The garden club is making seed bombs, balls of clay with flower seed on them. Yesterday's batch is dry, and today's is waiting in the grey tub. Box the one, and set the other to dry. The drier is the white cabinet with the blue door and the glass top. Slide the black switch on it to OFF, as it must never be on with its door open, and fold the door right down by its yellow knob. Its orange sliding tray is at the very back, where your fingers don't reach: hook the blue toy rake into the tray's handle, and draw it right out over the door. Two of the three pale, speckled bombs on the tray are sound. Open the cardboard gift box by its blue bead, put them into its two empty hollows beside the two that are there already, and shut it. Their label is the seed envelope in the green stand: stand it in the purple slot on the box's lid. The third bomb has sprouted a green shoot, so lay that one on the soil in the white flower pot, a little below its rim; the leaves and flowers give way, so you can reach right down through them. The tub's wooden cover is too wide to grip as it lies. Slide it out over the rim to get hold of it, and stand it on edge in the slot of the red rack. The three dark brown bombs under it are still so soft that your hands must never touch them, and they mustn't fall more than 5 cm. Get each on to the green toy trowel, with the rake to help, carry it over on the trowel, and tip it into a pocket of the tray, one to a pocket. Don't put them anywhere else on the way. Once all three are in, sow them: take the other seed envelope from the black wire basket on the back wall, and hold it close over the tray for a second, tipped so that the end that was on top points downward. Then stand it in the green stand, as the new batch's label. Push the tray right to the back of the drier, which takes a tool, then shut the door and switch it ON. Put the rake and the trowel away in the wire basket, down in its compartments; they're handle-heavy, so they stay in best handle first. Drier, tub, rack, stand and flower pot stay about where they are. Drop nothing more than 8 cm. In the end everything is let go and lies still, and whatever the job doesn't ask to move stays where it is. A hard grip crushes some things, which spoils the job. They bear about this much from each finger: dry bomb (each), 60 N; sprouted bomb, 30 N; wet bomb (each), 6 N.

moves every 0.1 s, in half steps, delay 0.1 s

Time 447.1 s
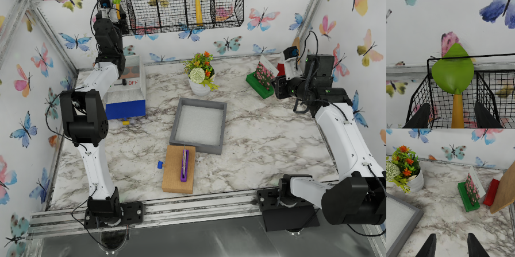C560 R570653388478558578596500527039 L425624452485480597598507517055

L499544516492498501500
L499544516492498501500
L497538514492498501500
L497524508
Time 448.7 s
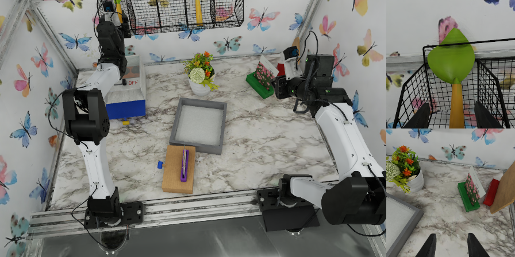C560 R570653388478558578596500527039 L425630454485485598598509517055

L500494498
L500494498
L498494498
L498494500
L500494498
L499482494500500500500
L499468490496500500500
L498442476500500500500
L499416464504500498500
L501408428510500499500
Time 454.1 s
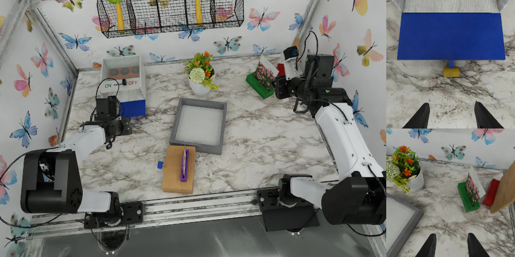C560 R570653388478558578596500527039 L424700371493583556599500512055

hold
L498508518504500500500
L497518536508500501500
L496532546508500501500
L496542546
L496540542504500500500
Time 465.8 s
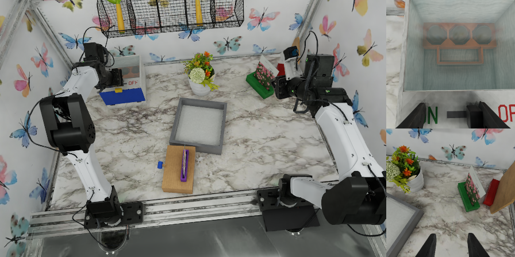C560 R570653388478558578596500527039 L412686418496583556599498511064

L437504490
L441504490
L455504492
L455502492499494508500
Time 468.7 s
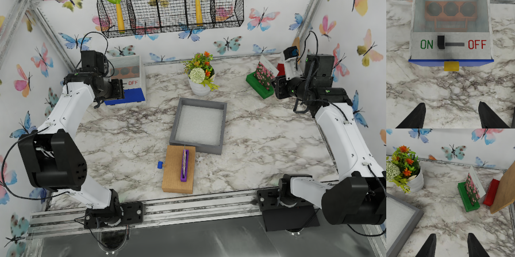C560 R570653388478558578596500527039 L422671391493583555599500512064

L499494484
L499496484
L499496484
L499496484
L499494484
L499494484
L499494486
L499494486
L499494486
L499494486
L499494486
L499494486
L499494488
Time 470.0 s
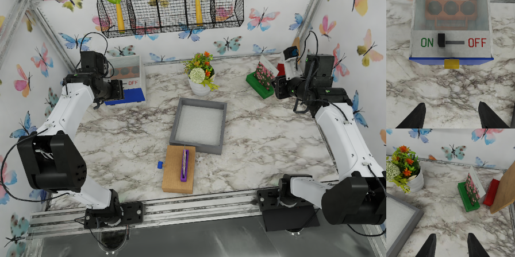C560 R570653388478558578596500527039 L422671390493583555599499513064

L499496494
L500500496
hold
hold
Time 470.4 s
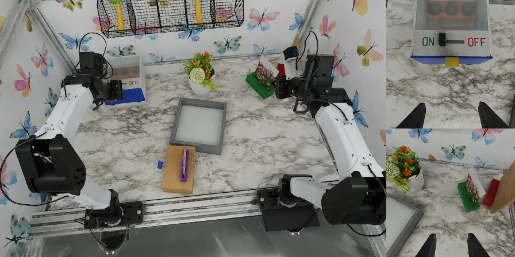C560 R570653388478558578596500527039 L422670389493583556599499513064

hold
hold
hold
hold
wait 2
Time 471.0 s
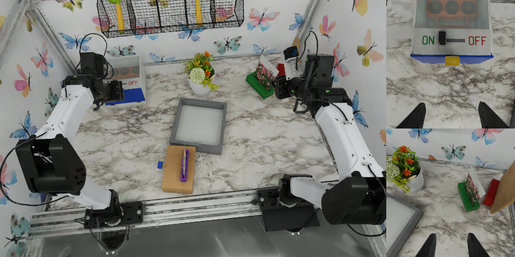C560 R570653388478558578596500527039 L422670388493583555599500513064

hold
hold
hold
hold
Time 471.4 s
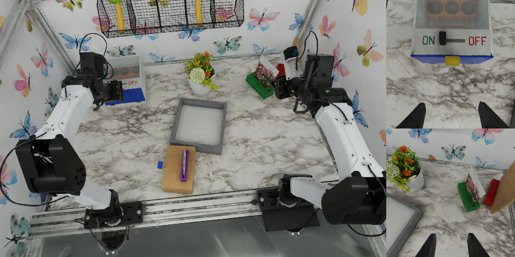C560 R570653388478558578596500527039 L422670388493583555599500514064

hold
hold
hold
hold
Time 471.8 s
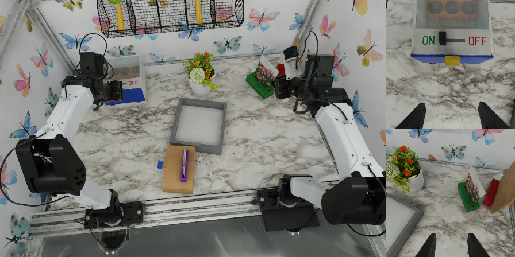C560 R570653388478558578596500527039 L422670388493583555599500514064

hold
hold
hold
hold
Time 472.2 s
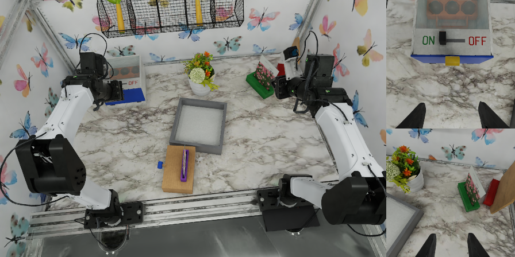C560 R570653388478558578596500527039 L422670388493583555599500514064

done
